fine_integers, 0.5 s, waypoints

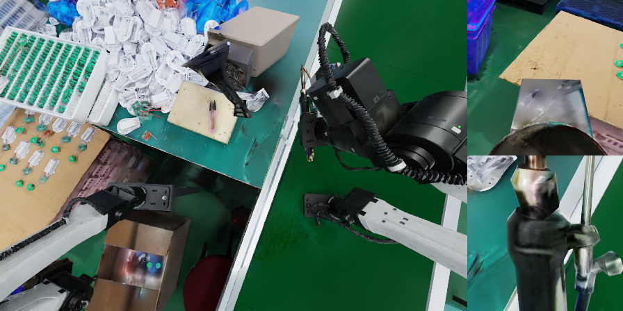R 202 -165 161, 42 7 -90, 17 -99 0, 32. L -239 568 12, 12 96 -27, 98 -7 16, 56. Camera 51 0 552, 17 3 -99, 5 -100 -2
20231,-16509,16074,-30174,-2627,-6841,3189,-23897,56833,1249,-14168,-14874,-12495,5560

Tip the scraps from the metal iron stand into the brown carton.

20216,-16577,15973,-30187,-2659,-6910,0,-23797,58136,3706,-14141,-14492,-11390,1488
